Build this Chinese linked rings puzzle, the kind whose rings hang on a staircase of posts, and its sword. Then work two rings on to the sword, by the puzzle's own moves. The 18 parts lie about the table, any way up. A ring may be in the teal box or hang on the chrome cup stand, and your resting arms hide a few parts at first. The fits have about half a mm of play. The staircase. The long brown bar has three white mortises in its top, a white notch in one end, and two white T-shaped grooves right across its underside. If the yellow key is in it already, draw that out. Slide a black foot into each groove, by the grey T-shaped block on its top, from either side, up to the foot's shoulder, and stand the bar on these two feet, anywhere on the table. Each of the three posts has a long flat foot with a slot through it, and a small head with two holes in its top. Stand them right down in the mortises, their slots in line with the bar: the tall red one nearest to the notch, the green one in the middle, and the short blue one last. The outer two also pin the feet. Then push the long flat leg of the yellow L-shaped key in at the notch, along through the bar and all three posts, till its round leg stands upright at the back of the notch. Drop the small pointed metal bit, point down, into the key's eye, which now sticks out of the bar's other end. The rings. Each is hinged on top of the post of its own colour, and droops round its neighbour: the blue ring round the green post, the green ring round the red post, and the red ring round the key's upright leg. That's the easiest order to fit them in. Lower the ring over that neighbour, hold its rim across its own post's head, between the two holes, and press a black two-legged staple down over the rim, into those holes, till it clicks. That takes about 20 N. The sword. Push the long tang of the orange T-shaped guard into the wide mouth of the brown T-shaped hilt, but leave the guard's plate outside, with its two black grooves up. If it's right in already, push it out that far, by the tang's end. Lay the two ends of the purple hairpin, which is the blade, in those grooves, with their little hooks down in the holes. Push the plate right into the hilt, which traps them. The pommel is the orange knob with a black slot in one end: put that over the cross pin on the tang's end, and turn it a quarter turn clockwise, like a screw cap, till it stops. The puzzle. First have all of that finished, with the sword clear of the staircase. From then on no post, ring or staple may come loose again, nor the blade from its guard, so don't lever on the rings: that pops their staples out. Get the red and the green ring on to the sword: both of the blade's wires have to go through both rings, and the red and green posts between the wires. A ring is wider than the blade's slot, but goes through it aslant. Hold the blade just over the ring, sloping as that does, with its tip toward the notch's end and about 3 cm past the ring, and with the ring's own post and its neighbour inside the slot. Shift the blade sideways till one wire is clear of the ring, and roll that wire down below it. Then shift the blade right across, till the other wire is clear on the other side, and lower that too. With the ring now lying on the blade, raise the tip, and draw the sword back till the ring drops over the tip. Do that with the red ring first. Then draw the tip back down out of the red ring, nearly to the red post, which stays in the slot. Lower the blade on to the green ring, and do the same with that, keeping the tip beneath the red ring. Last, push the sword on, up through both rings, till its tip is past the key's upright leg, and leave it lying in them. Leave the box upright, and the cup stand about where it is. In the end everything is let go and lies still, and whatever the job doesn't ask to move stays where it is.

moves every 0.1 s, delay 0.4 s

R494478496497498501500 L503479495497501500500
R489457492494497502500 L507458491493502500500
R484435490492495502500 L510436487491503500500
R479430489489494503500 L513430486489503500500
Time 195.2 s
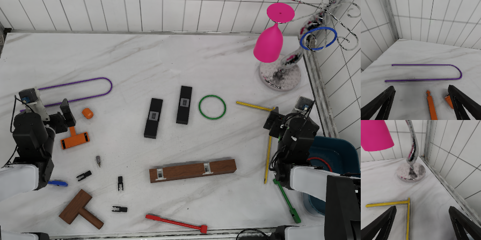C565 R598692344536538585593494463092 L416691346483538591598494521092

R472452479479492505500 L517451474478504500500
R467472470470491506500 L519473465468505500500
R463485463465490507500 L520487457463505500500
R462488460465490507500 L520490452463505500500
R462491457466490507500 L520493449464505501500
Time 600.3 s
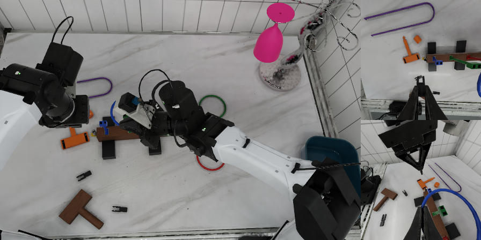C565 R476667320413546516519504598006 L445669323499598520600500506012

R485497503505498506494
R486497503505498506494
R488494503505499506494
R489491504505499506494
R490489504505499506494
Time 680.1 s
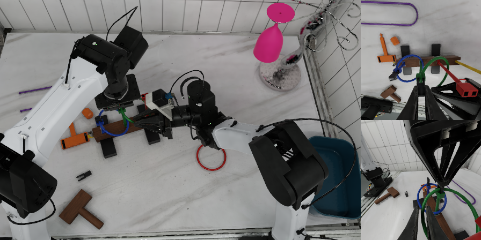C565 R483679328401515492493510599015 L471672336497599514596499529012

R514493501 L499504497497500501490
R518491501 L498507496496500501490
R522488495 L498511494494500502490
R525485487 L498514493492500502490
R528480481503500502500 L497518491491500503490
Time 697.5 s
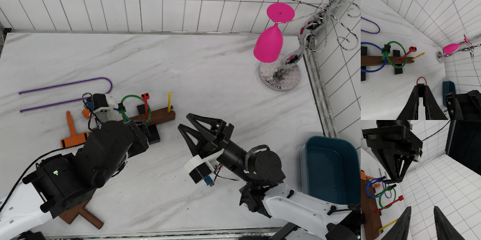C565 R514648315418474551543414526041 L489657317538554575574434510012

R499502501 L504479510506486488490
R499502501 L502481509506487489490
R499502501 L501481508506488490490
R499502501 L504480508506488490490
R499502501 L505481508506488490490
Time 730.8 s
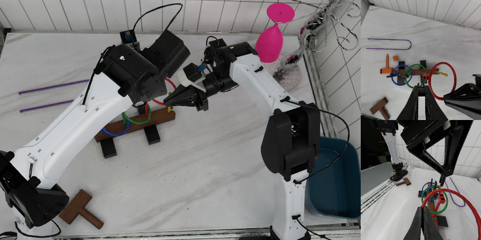C565 R503664335409520465464499593006 L484654340486586550596499529012

R499513503496500501494 L505503506502498500490
R499512503496500501494 L505502504
R499511502496500501494 L505500503
R500507501 L505499503502499498490
L504499502
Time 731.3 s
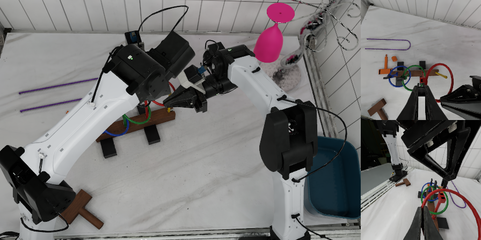C565 R502666336408517465464498593006 L485656342484585549595501530012

R500497500 L503500501
R500497500 L502500501
R500498501
hold
hold
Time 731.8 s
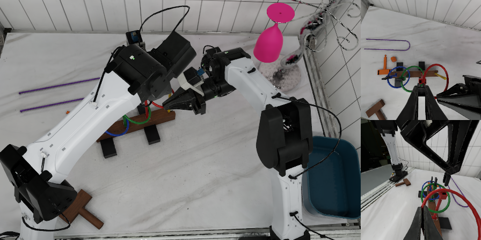C565 R502669336408515464464502593006 L486656343484585550595500531012

hold
hold
hold
R500502500
R499503500
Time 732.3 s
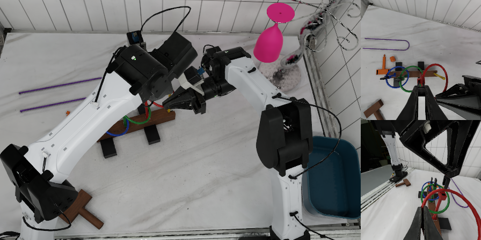C565 R502669336408514464464501593006 L486656343484585550595499531012

R499504500 L499502500500500501490
R498505500499500499494 L499505500499499502490
R498506500 L499506500
R498507499 L499508500
R498507499 L499507499498500502490
R498507498 L499507498
R498506498 L499508499498500502490
R499506498 L499509498498500503490
R499505498 L499509499498500503490
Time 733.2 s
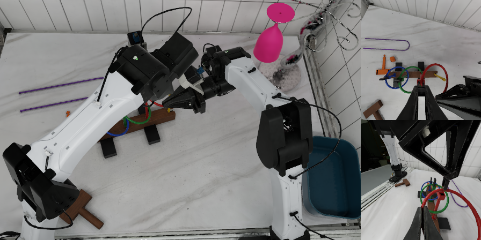C565 R502669337408515464464501593006 L486657343483585550595500532012

R499505498 L499508498498500502490
R499505498 L498506498
R499504498 L498505498
R499502499 L498505498
L498505498
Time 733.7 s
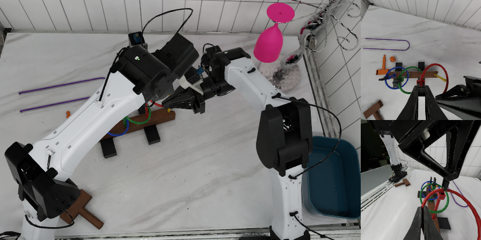C565 R502669337408515464464502593006 L487658343483585550595501532012

L498505498
L499503498
hold
hold
hold
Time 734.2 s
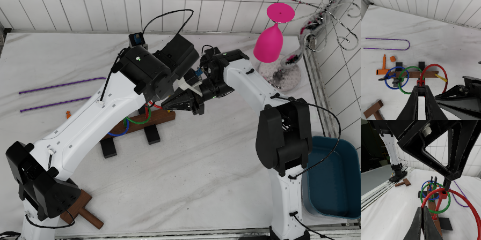C565 R501671336408514464464502593006 L486659343482585549595502532012

L500500498
L501500498
L501500498
L500499498
hold
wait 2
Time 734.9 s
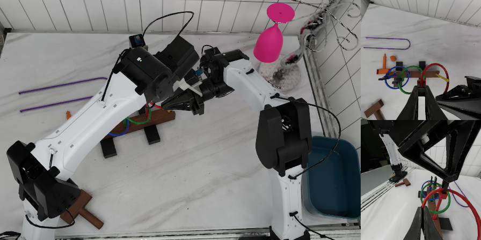C565 R501671336408514464464502593006 L486660343482585549595502532012

L499498499
L500498499
L500498499
L499498499
L500498499
L500498499
L499498500
L499498500
L499498500
L499498500
L499498500
L499498500
L499498500
L499498500
L499498500
hold
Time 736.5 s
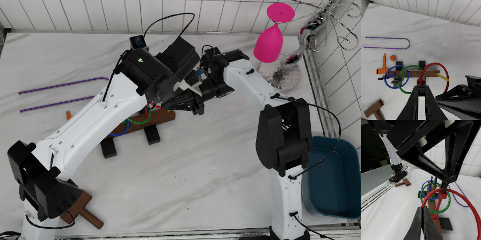C565 R501671336408515464464503593006 L487660343481586548595503532012

hold
hold
hold
hold
L500499500
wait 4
L500501500
L500502501499501501490
L500503501
L501504501
L502505501
L502506501
L501507501498500502490
L501508501
L501508501
L502510501
L502510502
L502510502
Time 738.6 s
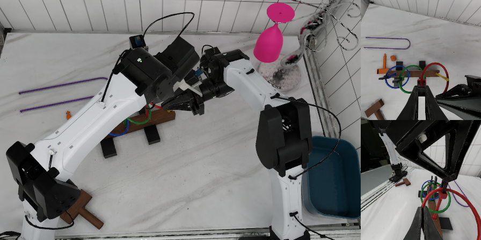C565 R501671336408515464464503593006 L486660342482585549595502532012

L502510502
L502510502
L502510502
L502509502
L501508501
L500505501
L500501500
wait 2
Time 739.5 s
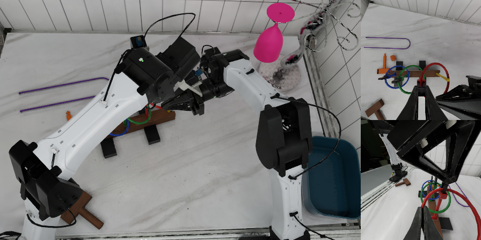C565 R501671336408515464464503593006 L487661343481586548595504532012

R500500501500499500514
R500500501500499500510
R500500501500500501507
R500506502
R500508502
R499505503
R499504503
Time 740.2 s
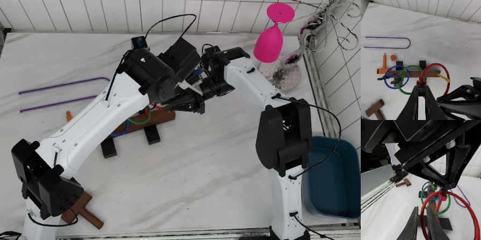C565 R501669336408516463463502593016 L487662343480586547595504532012

R500504503
R506501504
R512497506
R519492505 L499504497498501500490
R525488501500503500500 L499508495496501501490
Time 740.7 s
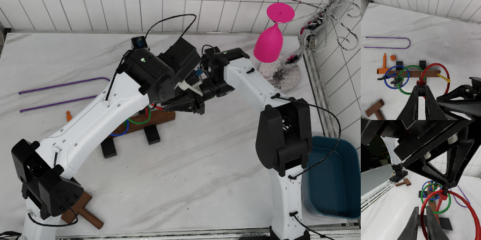C565 R501670336408516463463502593016 L487662343480586547595504532012

R521488497 L499508495496500501490
R512489494 L500505496
R505488492 L500505496
R503488492 L500505496
R503488492 L500505496
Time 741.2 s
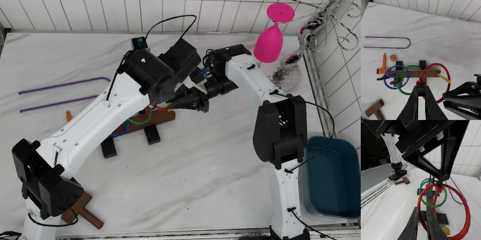C565 R505671339408515465465501594016 L487662343480586547595505531012

R503488492 L500505496
R503488493 L500505496
R502489493497499498500 L500505496
R502490493497499498500 L500505497
R502493494495500498500 L500505497
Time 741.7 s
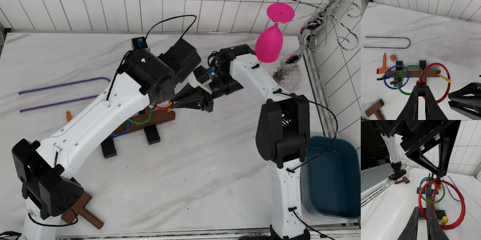C565 R508671339407515466466500594016 L487662343480586547595505531012

R502495494494500498500 L499505497
R502497495494500498500 L500505497
R502499495493500497500 L499504498
R501499495493500498500 L499504498
R501499496493500498500 L499504498
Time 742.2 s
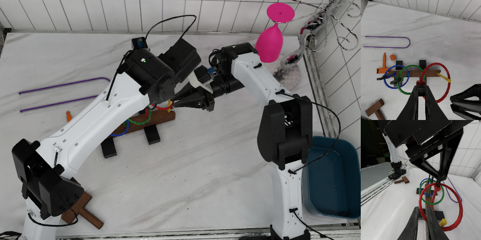C565 R508669339407515466465496594016 L487662343480586547595505531012

R501498496493500498500 L499504498
R501498496493500498500 L499504498
R501498496493500498500 L499504498
R501499495493500498500 L499504498
R502499495493500498500 L499504498
R502499495492500498500 L499504498
R501499495492500498500 L499504498
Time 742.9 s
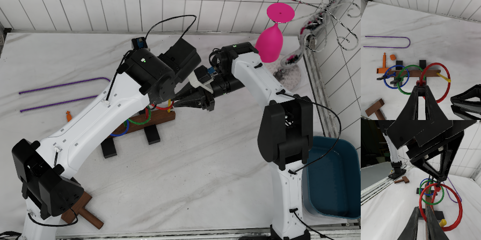C565 R508669339407516466465496594016 L487662342480586547595505531012

R501499495492500498500 L499504498
R501499495492500498500 L499504498
R502500495492500498500 L499504498
R502500494492500498500 L499504498
R502500494492500498500 L499504500501500498490
R502500494492500498500 L499503502503500496490
R502500494492500498500 L499503502503500496490
R502500494492500498500 L500499502502501497490
R502500494492500498500 L500498502
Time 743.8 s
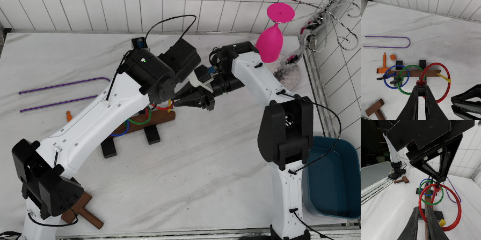C565 R508668339407516466465495594016 L487662343480586547595505531012

R502500494492500498500 L500498501
R502500494492500498500 L500498501
R502500494492500498500 L500498501
R501500494492500498500 L500498501
R501500494493500498500 L500498501
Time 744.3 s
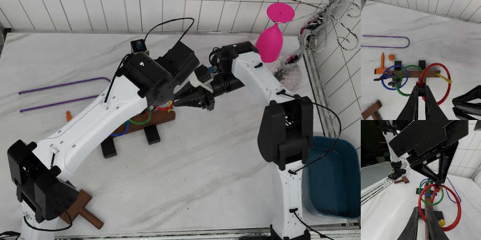C565 R508668339407516466465495594016 L487664343482586548595503532012

R501499494493500498500 L500498501
R501499495493500498500 L500498501
R501498495494500498500 L500498501
R501497496494500498500 L500498501
R501497496494500498500 L500498501
R501497496494500498500 L500498501
R501497496494500498500 L500498501
R501497496495500499500 L500498501
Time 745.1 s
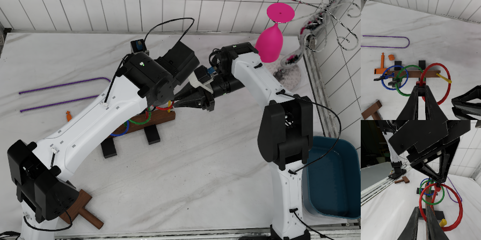C565 R508669339407516466465497594016 L487664343482586548595503532012

R501497495495500499500 L500498501
R501497496495500499500 L500498501
R501497496495500499500 L500498501
R501497496495500499500 L500498501
R502497495495500499500 L500498501
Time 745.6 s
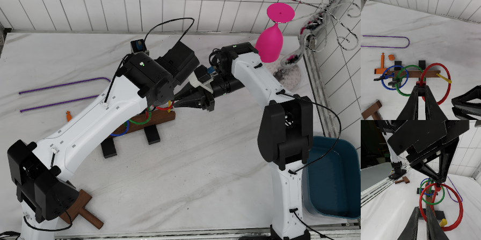C565 R508669339407516466465497594016 L487664343482586548595503532012

R502498495494500498500 L500498501
R501498495494500498500 L500498501
R502498495494500498500 L500498501
R501498495494500498500 L500498501
R502498495494500498500 L499502499499501498490
R502498495494500498500 L499506497497501499490
R502498495494500498500 L498510494495501500490
R501498495494500498500 L498514492493501501490
R501498495494500498500 L497518490491501501490
R501498495494500498500 L497522487489501502490
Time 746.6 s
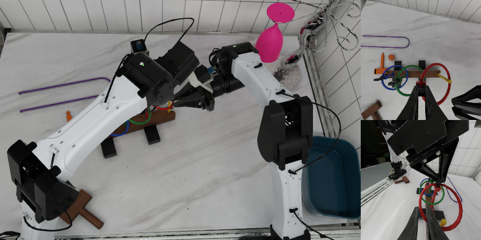C565 R508669339407516466465497594016 L487664343482586548595502532012

R501498495494500499500 L496526485487501503490
R502498495495500499500 L496530483485502503490
R502498495495500499500 L495534480483502504490
R501498495494500498500 L495538478481502505490
R502498495494500498500 L495542476479502505490
R501498495494500499500 L494546473477502506490
R501498495494500499500 L494550471475502507490
R501498495494500498500 L493553469474502507490
R502498495494500498500 L493557466472502508490
R501498495494500498500 L492557467472502508490
R501498495494500498500 L493555467472502508490
R502498495494500498500 L493555467472502508490
R502498495494500498500 L493556467472502508490
R501498495494500498500 L493556467473503508490
R502498495494500498500 L493555467473503508490
R502498495494500498500 L493555467473503508490
R501498495494500499500 L493555467473502508490
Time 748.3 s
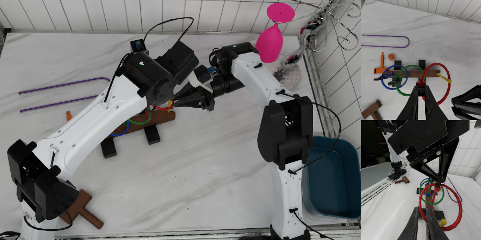C565 R508669339407516466465497594015 L487664342482586547595502532012

R501498495494500499500 L493555467473502508490
R502498495494500498500 L493556467473503508490
R501498495494500498500 L493555467473503508490
R501498495494500498500 L493555467473503508490
R501498495494500498500 L493555467473503508490
R501498495494500499500 L493555467473503508490
R501498495494500499500 L493556467473503508490
R501498495494500499500 L493555467473503508490
R501498495494500498500 L493555467473503508490
R502498495494500498500 L493555467473503508490
R501498495495500499500 L493555467473503508490
R501498495495500499500 L493555467473502508490
R501498495494500499500 L493555467473502508490
R502498495494500498500 L493555467473503508490
R502497495494500498500 L493555468473503508490
R501497495494500498500 L493555467473503508490
R501498495494500498500 L493555467473503508490
R501498495494500499500 L493555467473503508490
R502497495495500499500 L493555467473503508490
R502497495494500498500 L493555467473503508490
R501497495494500498500 L493556467473503508490
R501498495494500498500 L493555467473502508490
R502498495494500498500 L493555467473503508490
R502498495494500498500 L493555467473503508490
R501498495494500498500 L493555467473503508490
R501498495494500498500 L493555467473503508490
R501498495494500498500 L493555467473503508490
R501498495494500498500 L493555467473503508490
R501497495495500499500 L493555467473503508490
R502497495495500499500 L493555467473503508490
R501497495495500499500 L493555467473503508490
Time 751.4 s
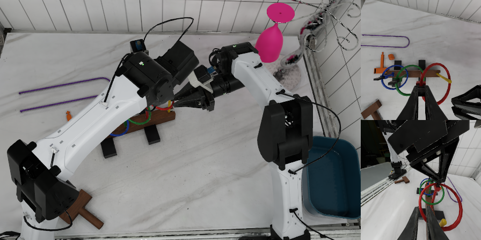C565 R508669339407516466465497594015 L487664342482586547595502532012

R501497495495500499500 L493555467473503508490
R501497496495500499500 L493555467473503508490
R501497496495500499500 L493555467473503508490
R501496496495500499500 L493555467473502508490
R501496496495500499500 L493555467473502508490
R501497496495500499500 L493555467473503508490
R501497496495500499500 L493555467473503508490
R501497496495500499500 L493556467473503508490
R501497496494500498500 L493555467473503508490
R501497496494500498500 L493555467473503508490
R501497495494500498500 L493555468473503508490
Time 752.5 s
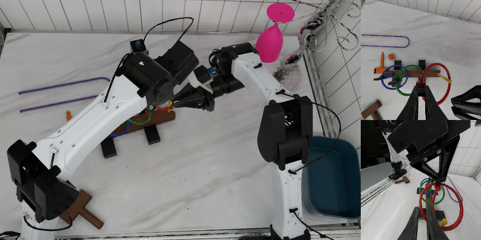C565 R508669339407516466465497594015 L487664342482586547595502532012

R502498495494500498500 L493555467473503508490
R502498495493500498500 L493555467473503508490
R502498495493500498500 L493555468473503508490
R502498495493500498500 L494549471476502507490
R502498495493500498500 L494542475479502506490
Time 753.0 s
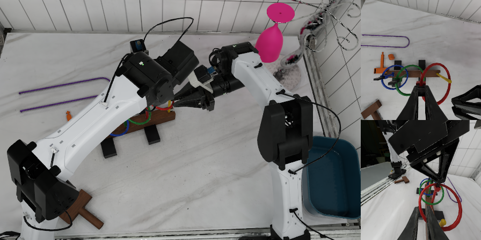C565 R508669339407516466465496594015 L487664342482586547595502532012

R502498495493500498500 L495536479482502505490
R502498495493500498500 L496530482485502504490
R502498495493500498500 L496524485488502503490
R502499494493500498500 L497518489491502502490
R507496493497499495500 L498512492494502501490
R513493491502499493500 L498505496497501500490
R519489489507498490500 L499499500501501499490
R523484487511498488500 L500493503504501498490
R526479487514498487500 L500493503503501498490
R526480486513499488500 L500493503503501498490
R522485488512499489500 L500493503503501498490
R516492489507499491500 L500493503503501498490
R513495492507499492500 L500493503503501498490
R512496493507499493500 L500493503503501498490
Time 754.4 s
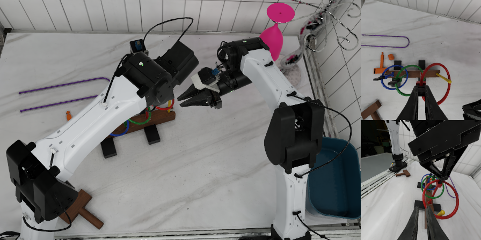C565 R513666338410529467463488592015 L487664342482586548595502532012

R513493494508499494500 L500493503503501498490
R514490495509500495500 L500493502
R514489494509500495500 L500494502
R513489494509500495500 L500494502
R510491495508499496500 L500494502
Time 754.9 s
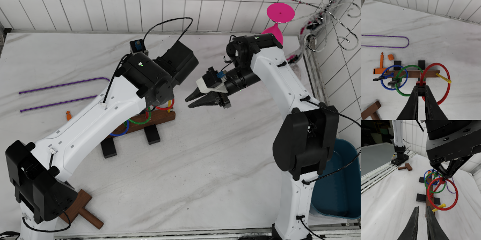C565 R518664336414540469460484590015 L487664343483586548595501532012

R507493496506499497500 L500495501
R505495497505500498500 L499495501
R504494497504500499500 L499495501
R504493497504500499500 L500495501
R504493497504500499500 L499495501
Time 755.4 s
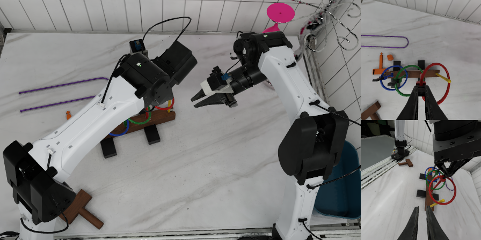C565 R521663336416546472459480589015 L487664343484586548595501531012

R503493498503500500500 L499495501
R502495499 L499495501
L499495501
L500496501
L500496501
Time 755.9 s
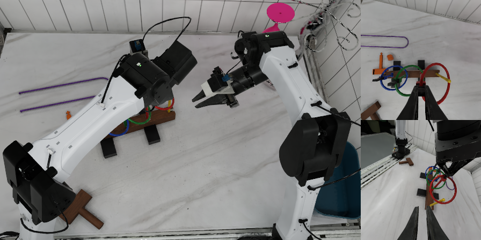C565 R522662335417548472458479588015 L487664343484586548595501531012

L499496501
L500496501
L500496501
L500496501
L500496501
L500496501
L500496501
L500496501
L500496501
L500496501
L500497501
L500497501
L500497501
L500497501
L499503498498500501490
L499509495495500502490
L498515492493500503490
L498521490491500503490
L498527488489500504490
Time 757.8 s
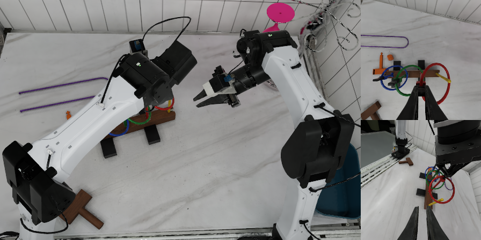C565 R522661335416548473458477588015 L487664342484586548595501531012

L497532486487500505490
L496536484485500506490
L496542481483501507490
L495548478480501508490
L494553476478501509490
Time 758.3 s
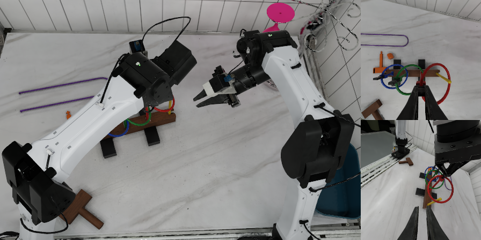C565 R522661335416548473458477588015 L487664341485587546595501530012

L494553476478501509490
L494557473476501510490
L493561471474501510490
L493563470473501511490
L492563470473501511490
L492566469472501512490
L492566469472501512490
L492566469472501512490
L492565469472501512490
L492565469472501512490
L492565469472501512490
L492565469472501512490
L492565469472501512490
L492566469472501512490
L492566469472501512490
L492565469472501512490
L492565469472501512490
L492565469472501512490
L492565469472501512490
L500500500500500500490
hold
L501503499
L500504498
L500504498
L500507498
L500509498
L500509498498500501516
L499509498498500501516
L499509498498500501513
L500512498
L501516498496500502500
L502518499496500502500
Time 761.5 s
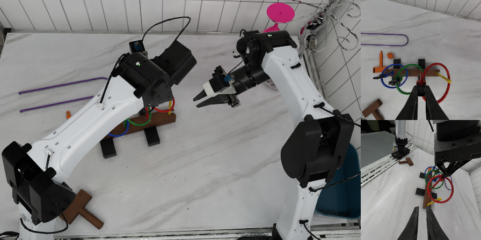C565 R522661335416548473458477588015 L487663341485587546595500530020

L501518499496500502500
L502516499496500501500
L503507498
L505499497
L506491494
